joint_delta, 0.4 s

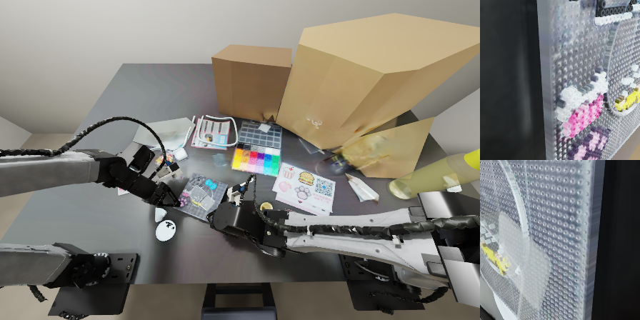R joints 76 116 62 12 4 96, 130 87 29, 23 70 -68, -26 -63 -74, 18. L joints -20 94 42 -39 45 1, 175 211 31, -26 -66 -70, -23 -67 71, 17. Camera 51 3 541, 50 -1 -87, -1 -100 1

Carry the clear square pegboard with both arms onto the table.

R498523505524480515494 L512537491512521515495
